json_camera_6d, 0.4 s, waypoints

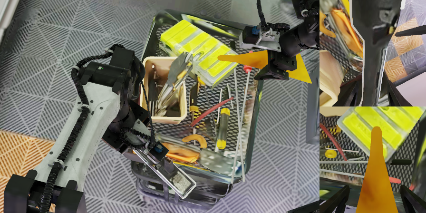R 247 -113 883, -50 29 81, 6 -93 37, 85. L -64 75 797, 15 49 86, -64 71 -29, 47. Camera 859, 0 -36 -93
{"right": {"position": [0.247, -0.113, 0.883], "rotation": [-0.862, -0.233, -0.451, 0.057, -0.927, 0.371], "gripper": 0.085}, "left": {"position": [-0.064, 0.075, 0.797], "rotation": [0.752, 0.507, -0.421, -0.641, 0.710, -0.291], "gripper": 0.047}}

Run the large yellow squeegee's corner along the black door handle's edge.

{"right": {"position": [0.248, -0.114, 0.885], "rotation": [-0.876, -0.225, -0.427, 0.062, -0.930, 0.362], "gripper": 0.027}, "left": {"position": [-0.064, 0.075, 0.797], "rotation": [0.751, 0.509, -0.420, -0.642, 0.711, -0.286], "gripper": 0.000}}
